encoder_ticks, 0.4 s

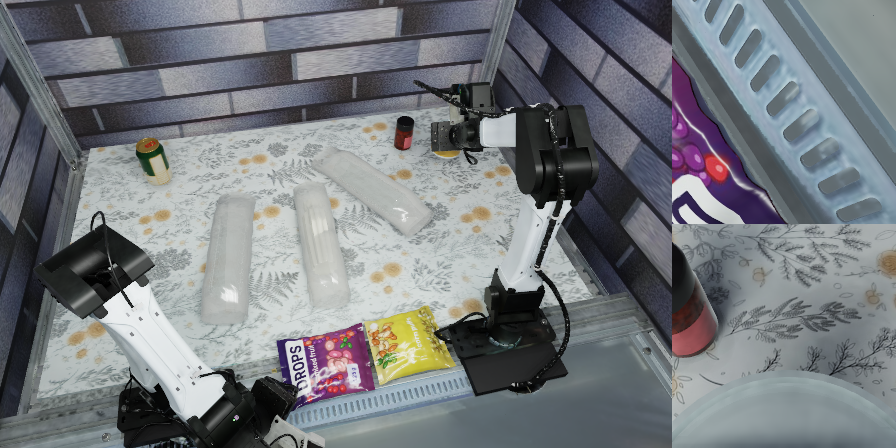R joints -7 98 59 -1 0 0, 468 -359 119, 75 -8 -66, -11 -99 0, 74. L joints -142 78 27 -42 -42 -4, -51 122 33, 44 -50 -75, -49 57 -66, 50. Camera -355 103 851, 63 -14 -76, -21 -98 0
1973,3169,2724,2031,2047,2048,74,434,2932,2351,1570,1569,2007,50

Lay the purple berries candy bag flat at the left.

1974,3124,2763,1983,2046,2049,60,434,2932,2351,1570,1569,2007,50
